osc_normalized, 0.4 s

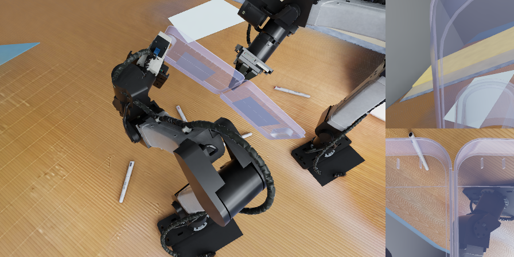R 193 12 232, -11 72 -69, -65 -58 -50, 6. L 330 150 311, 64 -75 14, -62 -62 -48, 10. Camera -178 332 720, 50 -27 -82, -47 -88 0

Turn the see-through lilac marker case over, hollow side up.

[-0.005, 0.003, 0.006, 0.007, 0.006, 0.007, 1.00, -0.003, 0.000, -0.005, 0.000, 0.006, -0.006, 0.48]
